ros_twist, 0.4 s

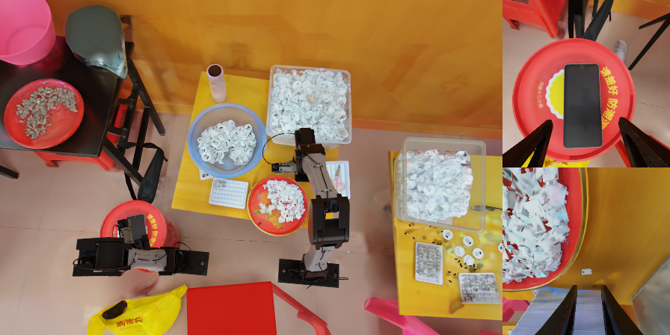R 348 -191 45, 5 -10 -99, 100 7 5, 34. L 67 426 -88, 50 13 -85, 28 -96 2, 91. Camera -16 -22 1238, 30 2 -96, 9 -100 1

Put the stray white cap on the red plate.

right_twist: {linear: {x: -0.005, y: 0.000, z: -0.066}, angular: {x: 0.00, y: 0.01, z: 0.00}}
right_gripper: {position: 0.034}
left_twist: {linear: {x: -0.001, y: 0.000, z: 0.002}, angular: {x: -0.01, y: 0.00, z: 0.00}}
left_gripper: {position: 0.092}
